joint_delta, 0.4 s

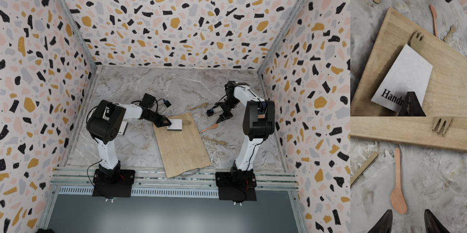R joints 3 113 81 -68 -23 -114, 321 -222 55, -17 38 -91, 90 43 1, 44. L joints -23 109 53 -9 47 13, 293 39 40, -2 -79 -61, -74 -40 54, 0. Camera -190 14 960, 50 -1 -87, 2 -100 2

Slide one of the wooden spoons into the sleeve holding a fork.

R493500487488502479501 L500500500500500500501
